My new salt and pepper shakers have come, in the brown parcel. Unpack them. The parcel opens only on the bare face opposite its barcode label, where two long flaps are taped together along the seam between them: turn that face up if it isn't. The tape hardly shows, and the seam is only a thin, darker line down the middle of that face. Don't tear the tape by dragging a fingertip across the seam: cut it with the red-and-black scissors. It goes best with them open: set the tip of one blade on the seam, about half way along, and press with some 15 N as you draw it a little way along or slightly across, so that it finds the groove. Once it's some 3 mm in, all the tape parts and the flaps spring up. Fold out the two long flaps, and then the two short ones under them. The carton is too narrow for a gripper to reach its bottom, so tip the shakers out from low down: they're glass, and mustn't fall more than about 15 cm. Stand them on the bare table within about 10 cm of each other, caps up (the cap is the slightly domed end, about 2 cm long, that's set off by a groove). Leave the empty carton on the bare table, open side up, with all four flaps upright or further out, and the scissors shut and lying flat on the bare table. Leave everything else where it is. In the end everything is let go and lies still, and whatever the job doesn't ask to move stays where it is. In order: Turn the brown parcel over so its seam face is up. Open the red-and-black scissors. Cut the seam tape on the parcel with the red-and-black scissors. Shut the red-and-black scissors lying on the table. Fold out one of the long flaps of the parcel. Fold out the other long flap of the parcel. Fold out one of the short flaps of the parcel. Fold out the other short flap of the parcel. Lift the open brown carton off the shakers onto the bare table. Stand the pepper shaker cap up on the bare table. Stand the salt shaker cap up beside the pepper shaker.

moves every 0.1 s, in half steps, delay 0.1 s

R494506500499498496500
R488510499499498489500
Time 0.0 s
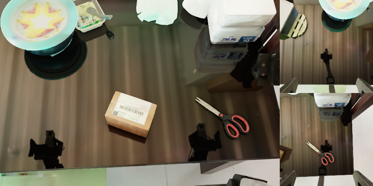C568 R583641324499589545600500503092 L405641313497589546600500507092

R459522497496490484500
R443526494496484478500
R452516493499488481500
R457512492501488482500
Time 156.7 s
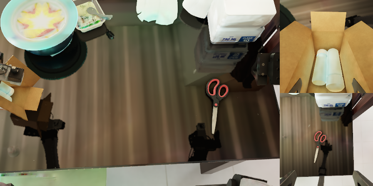C568 R583641324498589545600500503091 L402677328503600500489500401080

L459510511501502517490
L464508511502500515490
L474508505499500512490
L483504501500500508490
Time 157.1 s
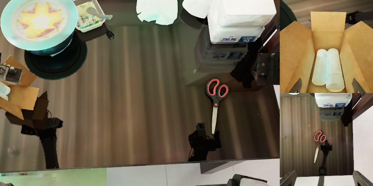C568 R583641324498589545600500503091 L399679329498600500488500401080

L492500500
hold
hold
hold
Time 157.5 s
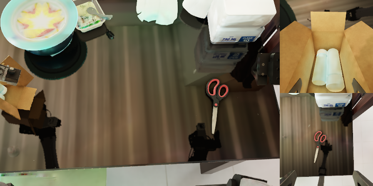C568 R583641324498589545600500503091 L397679330495600500488500401080

hold
L496500505504494509490
L490502512509490519490
L492504512512486530490
L499500510514482539490
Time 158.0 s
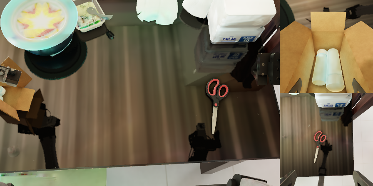C568 R583641324498589545600500503091 L395682329490599499490498400080

L518488503515486544490
L530474496517488544490
L533466495517492542490
L533462495516494538490
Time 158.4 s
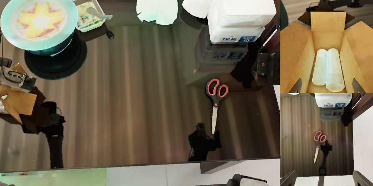C568 R583641324498589545600500503091 L402685328472596499491496400080

L523462498515494535490
L515462498516494533490
L509460496514492531490
L506460493514492531490
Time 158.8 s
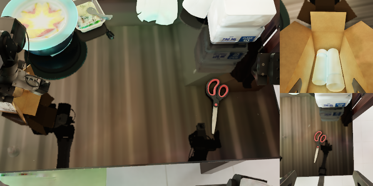C568 R583641324498589545600500503091 L407684328460592502490498401080

L507458491512492532490
L508460488510494532490
L507460483507494533490
L505462481507494535490
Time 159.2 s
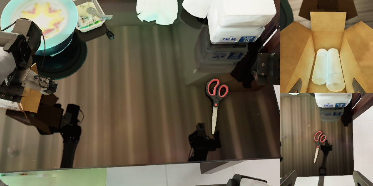C568 R583641324498589545600500503091 L411682329452587506491502400080

L507468483503496532490
L510472486502498530490
L507478490499500525490
L505482495498504522490
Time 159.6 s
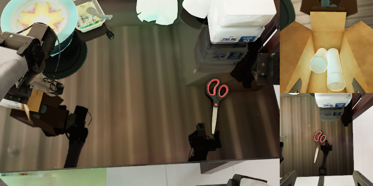C568 R583641324498589545600500503091 L415680328445583508490503401080

L488484499498504520490
L473480501500502516490
L454480502498500516490
L446482501498500514490
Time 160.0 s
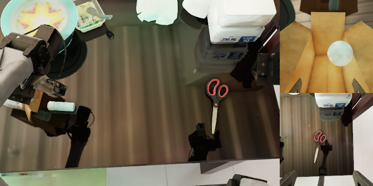C568 R583641324498589545600500503091 L415680328443581509488502401080

L448482502501500513490
L455482504501502513490
L464480502503504511490
L468478503504504509490
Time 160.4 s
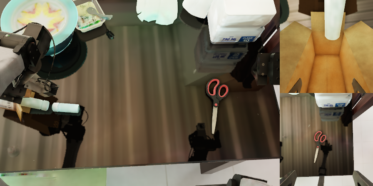C568 R583641324498589545600500503091 L409680328441581506490500401080

L468476501506502510490
L470474502506502510490
L470472502506502510490
L469472500506502510490
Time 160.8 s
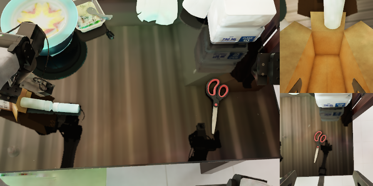C568 R583641324498589545600500503091 L405681329441581505490499401080

L473472499507502510490
L480472498507502510490
L485472500507502510490
L487472501508502508490
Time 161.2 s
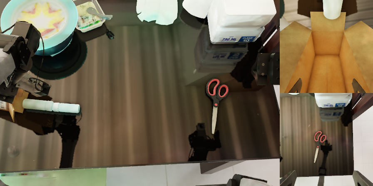C568 R583641324498589545600500503091 L404681329441581505490499401080

L487472501508500508490
L488472499506500510490
L490476499506500508490
L492484500502500507490
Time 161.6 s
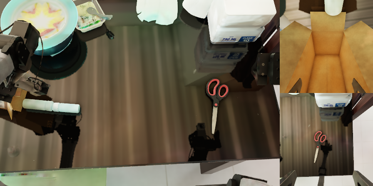C568 R583641324498589545600500503091 L403679329439579508489501401080

L496492499
hold
hold
hold
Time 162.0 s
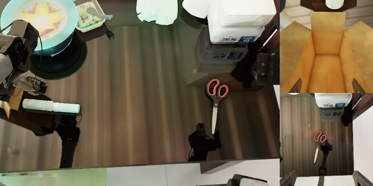C568 R583641324498589545600500503091 L402677329438578508489502401080

hold
L501486488492500498490
L503472476487502496490
L501438473493502488490
L501412475502502478490
